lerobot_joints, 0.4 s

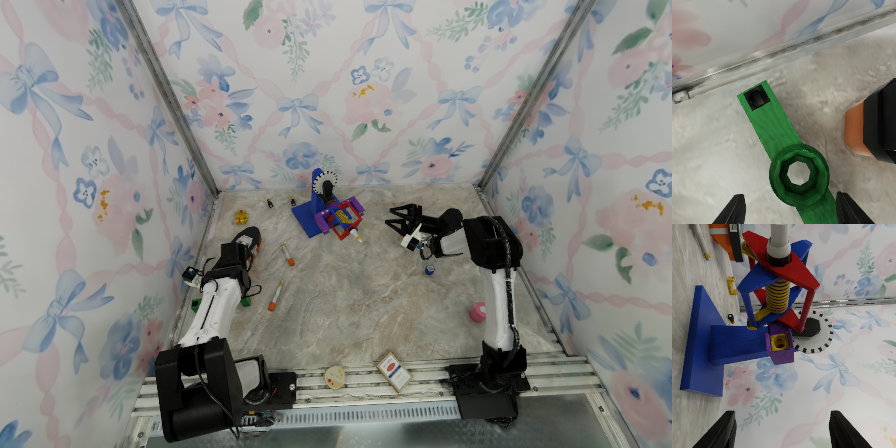R joints 5 139 71 88 -71 -69, 471 -106 138, 22 97 11, 1 -11 99, 55. L joints 9 69 39 -42 -32 -57, 221 429 100, 19 55 -82, 95 -33 0, 53. Camera -123 113 859, 62 -3 -78, -5 -100 1
{"right_j1.pos": 4.8, "right_j2.pos": 139.0, "right_j3.pos": 71.0, "right_j4.pos": 87.5, "right_j5.pos": -71.5, "right_j6.pos": -69.3, "right_grip.pos": 59, "left_j1.pos": 9.4, "left_j2.pos": 68.9, "left_j3.pos": 39.4, "left_j4.pos": -42.4, "left_j5.pos": -31.5, "left_j6.pos": -57.1, "left_grip.pos": 57}

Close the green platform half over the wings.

{"right_j1.pos": 4.8, "right_j2.pos": 139.0, "right_j3.pos": 71.0, "right_j4.pos": 87.5, "right_j5.pos": -71.5, "right_j6.pos": -69.4, "right_grip.pos": 60, "left_j1.pos": 12.0, "left_j2.pos": 71.7, "left_j3.pos": 37.1, "left_j4.pos": -34.5, "left_j5.pos": -29.2, "left_j6.pos": -52.7, "left_grip.pos": 57}
